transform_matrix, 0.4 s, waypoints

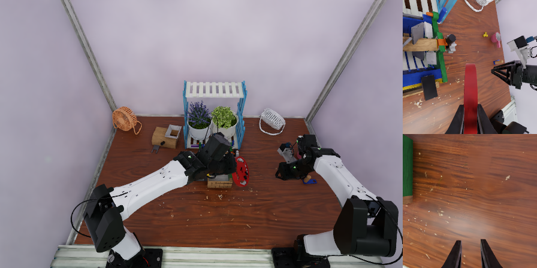R 290 -277 110, 23 27 -93, 16 -96 -24, 24. L 274 -59 225, 40 -62 -67, -20 -78 60, 15. Camera -115 58 882, 64 0 -77, 0 -100 0
right matrix: 0.959 0.165 0.230 0.290 0.100 -0.958 0.270 -0.277 0.265 -0.236 -0.935 0.110; gripper: 0.024
left matrix: 0.894 -0.199 0.401 0.274 0.105 -0.778 -0.619 -0.059 0.435 0.596 -0.675 0.225; gripper: 0.015

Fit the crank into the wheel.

right matrix: 0.851 -0.496 0.173 0.301 -0.510 -0.859 0.048 -0.331 0.125 -0.129 -0.984 0.097; gripper: 0.029
left matrix: 0.894 -0.199 0.402 0.274 0.106 -0.777 -0.620 -0.059 0.436 0.597 -0.674 0.225; gripper: 0.000
